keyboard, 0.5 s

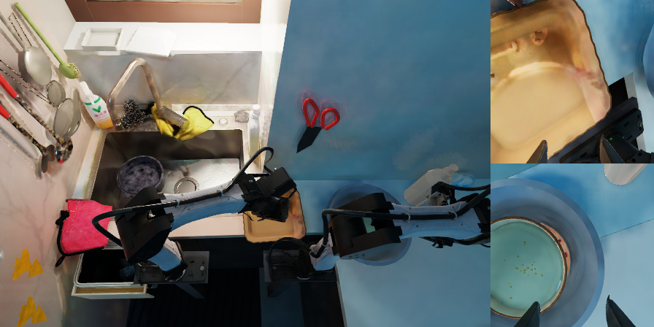R 488 743 244, 6 93 37, 95 6 -31, 51. L 124 813 300, 44 89 9, 86 -39 -32, 41. Camera 1134, 2 86 51, 100 -3 0

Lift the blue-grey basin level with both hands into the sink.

R> d30 f35 s20 k1 e3 j1 x3 L> d76 r4 w6 i5 e3 j7
